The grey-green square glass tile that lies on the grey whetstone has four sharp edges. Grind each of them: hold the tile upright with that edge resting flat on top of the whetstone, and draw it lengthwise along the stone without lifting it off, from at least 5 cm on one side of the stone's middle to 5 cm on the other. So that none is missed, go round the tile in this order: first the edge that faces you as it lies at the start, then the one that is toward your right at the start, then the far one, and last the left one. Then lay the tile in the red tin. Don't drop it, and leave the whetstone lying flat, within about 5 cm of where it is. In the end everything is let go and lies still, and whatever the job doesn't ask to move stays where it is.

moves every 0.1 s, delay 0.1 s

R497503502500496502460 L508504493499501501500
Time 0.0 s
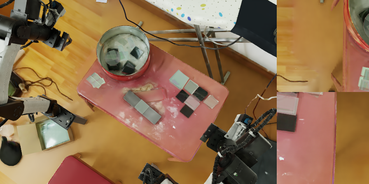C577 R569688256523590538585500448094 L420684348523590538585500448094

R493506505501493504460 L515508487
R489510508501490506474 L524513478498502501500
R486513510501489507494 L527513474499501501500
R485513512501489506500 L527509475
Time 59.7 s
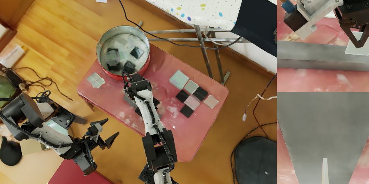C577 R513749277531592476564499577007 L468733262575517563566479428078

R500501500500500501493
hold
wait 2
R498489502506500507499
R497477503511500513499
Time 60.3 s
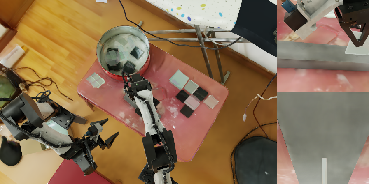C577 R512749277531592477564498577003 L468733262575517563566479428078

R494470506515499518499
R491470510517499521499
R488481513517499521499
R484491515516498522499
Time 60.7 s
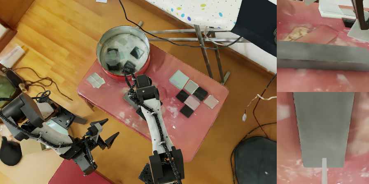C577 R511738278516598492565496576003 L468733262575517563566479428078

R480498519516497523499
R477499524518497523499
R475500527520498524499
R473500530521498524499
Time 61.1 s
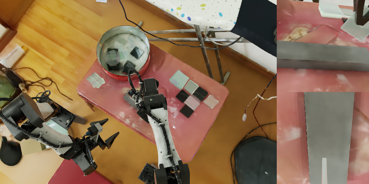C577 R506737280496600505565499576003 L468733262575517563566479428078

R473498532522498524499
R472496535523498525499
R472494536525498525499
R472492537525499525499
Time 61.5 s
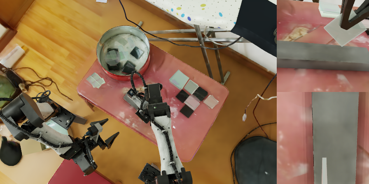C577 R500739284476595519565501576003 L468733262575517563566479428078

R472490537526499526499
R473487538526500526499
R475485537527500527499
R476482537528500527499
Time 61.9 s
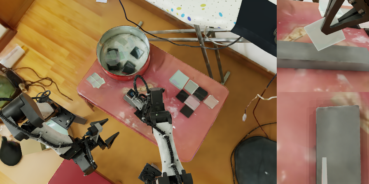C577 R493741288457584534565502576003 L468733262575517563566479428078

R479480535528500527499
R481477533529500527499
R485477530529500527499
R487479527529500527499
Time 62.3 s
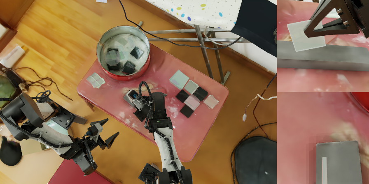C577 R488742293441565548566504575003 L468733262575517563566479428078

R491485524524499520499
R493491520518499514499
R495494518514499508499
R497500514511499506499
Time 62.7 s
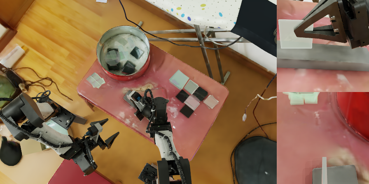C577 R486742296433547557566504575003 L468733262575517563566479428078

R498503510508499504499
R499507507506499504499
R499505507506499503499
R499506507506499503499
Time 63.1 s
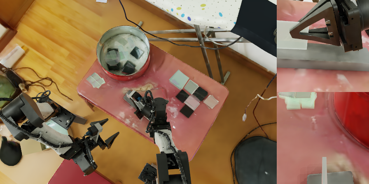C577 R485744298432544559566502575003 L468733262575517563566479428078

R500506506505499503499
R500506505505499503499
R500506505505499503499
R500509504504499502499
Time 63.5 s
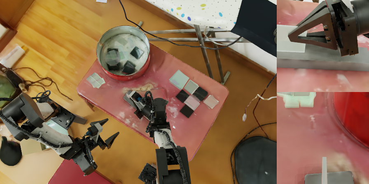C577 R485746298432542560566501575003 L468733262575517563566479428078

R500509503503499502499
R501508502
R501508501
R501508501
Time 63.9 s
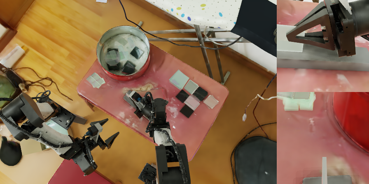C577 R485746299431540560566500576003 L468733262575517563566479428078

R501508501
R502508501
R502508501
R502508500
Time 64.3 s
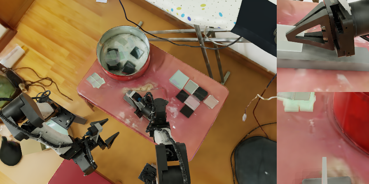C577 R485746299430539560565499576003 L468733262575517563566479428078

R502508500
R502508499
R502508499
R502508499497502499499
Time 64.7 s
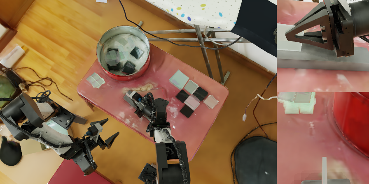C577 R485746299429537560564499577003 L468733262575517563566479428078

R502508499497502499499
R502508499497502499499
R505507496496501498499
R507506494495501497499
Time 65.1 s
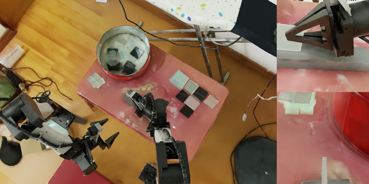C577 R485746299429536560564498577002 L468733262575517563566479428078

R509505492494501496499
R512504490495502496499
R515505488495502497499
R514505487496501497499
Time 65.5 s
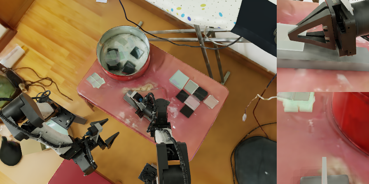C577 R486746299430538560565499576002 L468733262575517563566479428078

R513504486496500497499
R513504485496500497499
R513505484496500497499
R512505484496500498499
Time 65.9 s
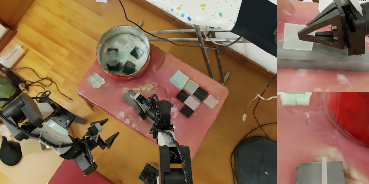C577 R490746297431538561566499575002 L468733262575517563566479428078

R511504484496499498499
R511504484496499498499
R511505483496499498499
R508505485496499498499
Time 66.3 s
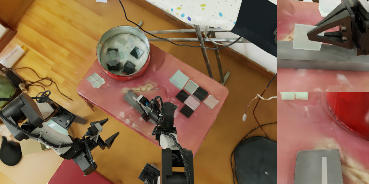C577 R493746295431539561566499575002 L468733262575517563566479428078

R508504484496499498499
R508505484496499498499
R510505483496499499499
R510505483496499499499
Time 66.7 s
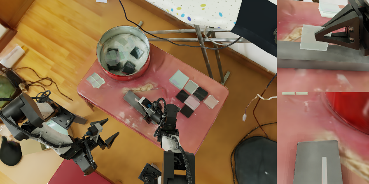C577 R496746293432539562566498575002 L468733262575517563566479428078

R510505482496499499499
R510505482496499498499
R509505482496499499499
R509505482496499499499
